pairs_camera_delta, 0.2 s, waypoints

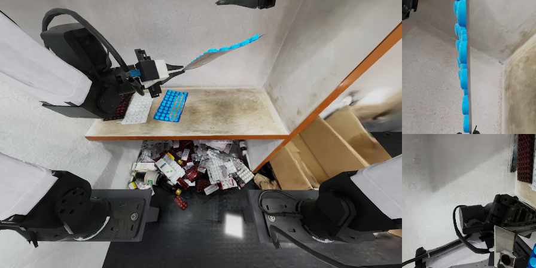R 38 -278 209, -97 10 23, 24 59 77, 43. L -58 -170 305, 93 -30 22, 18 89 43, 5. Camera 688, -1 -58 -81

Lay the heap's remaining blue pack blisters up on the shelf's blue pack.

R: position x=+0 y=+0 z=+0 grip=-1 | L: position x=-33 y=-59 z=-22 rotation rx=+12.3 ry=-2.6 rz=-1.8 grip=-4
